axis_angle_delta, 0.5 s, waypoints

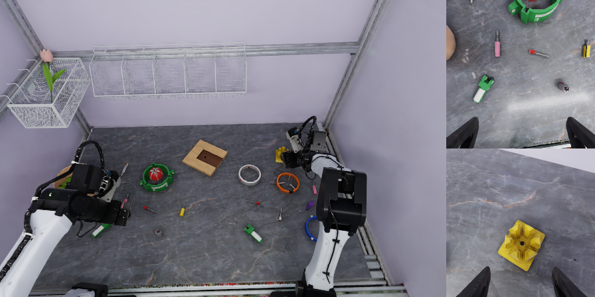R 521 -344 59, 66 25 -71, 34 -94 -1, 67. L 235 269 162, 33 -6 -94, -16 -99 1, 93. Camera -106 -60 888, 63 -1 -78, -2 -100 -1

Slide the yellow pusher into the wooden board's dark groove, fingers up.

right position: 3.5 1.1 -3.0; rotation: 0.00 -1.00 0.07 0.4; gripper: 6.7
left position: 0.1 0.0 0.0; rotation: -0.13 -0.99 0.01 0.1
